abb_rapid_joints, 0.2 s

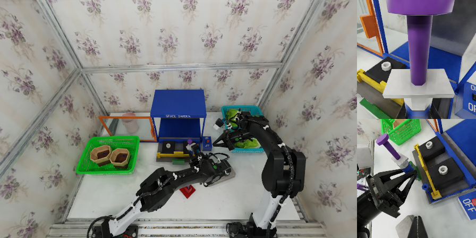R joints 0 111 92 -74 -55 -62, 355 -172 186, -1 82 -57, 86 -28 -42, 0. L joints -65 140 115 -65 -74 -94, 343 -52 128, 87 42 -26, 45 -89 8, 22. Camera -60 -4 860, 66 2 -75, 0 -100 -3
T_ROB_R: MoveAbsJ [0.1,111.2,92.3,-74.4,-54.5,-61.7], vmax, fine, tool0;
T_ROB_R: g_MoveTo 0.0;
T_ROB_L: MoveAbsJ [-65.3,139.6,114.8,-64.7,-74.3,-93.9], vmax, fine, tool0;
T_ROB_L: g_MoveTo 21.7;

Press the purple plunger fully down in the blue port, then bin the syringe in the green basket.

T_ROB_R: MoveAbsJ [0.0,111.4,92.3,-74.6,-54.3,-61.4], vmax, fine, tool0;
T_ROB_L: MoveAbsJ [-65.6,141.1,109.6,-48.5,-79.5,-79.7], vmax, fine, tool0;
T_ROB_L: g_MoveTo 11.5;
